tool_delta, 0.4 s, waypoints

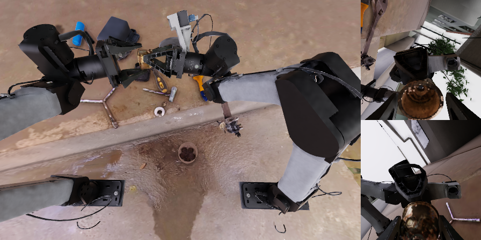R -85 308 301, -98 -21 0, -12 56 82, 50. L -107 308 295, 96 5 28, -7 -92 38, 64. Camera 786, 0 93 37, 100 1 0

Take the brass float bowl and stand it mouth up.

R505495500500501498491 L498505499499501503476
